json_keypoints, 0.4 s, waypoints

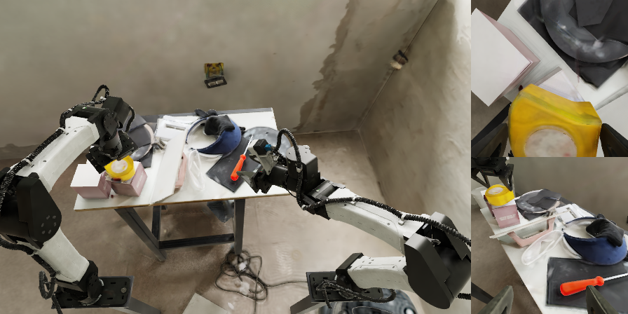R 295 -81 199, 53 77 -34, 82 -57 -1, 66. L 353 326 148, 18 22 -96, 69 -72 -4, 84. Camera -129 -31 863, 56 -2 -83, -2 -100 1
{"right": {"points": [230.5, -173.7, 239.4, 259.4, -56.2, 199.3, 329.8, -105.2, 198.5]}, "left": {"points": [331.5, 298.7, 262.8, 389.0, 287.8, 145.8, 317.3, 363.2, 149.9]}}

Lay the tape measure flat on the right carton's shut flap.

{"right": {"points": [230.4, -173.7, 239.4, 259.2, -56.1, 199.5, 330.0, -105.2, 198.8]}, "left": {"points": [339.3, 301.5, 258.1, 403.7, 285.6, 143.0, 325.1, 368.2, 144.1]}}
